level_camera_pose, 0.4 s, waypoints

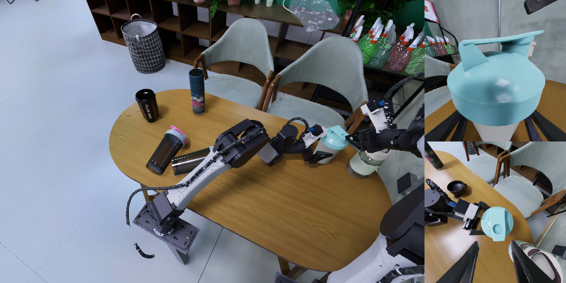R 470 507 434, -22 69 69, 95 -1 32, 54. L 446 635 491, 100 0 2, 2 2 -100, 80. Camera 714, 0 78 63, 100 0 0
R617627358478569569595499532054 L611659373600500502502502400080

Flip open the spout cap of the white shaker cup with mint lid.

R617633363481570569595495531054 L611660372600505502502499400046
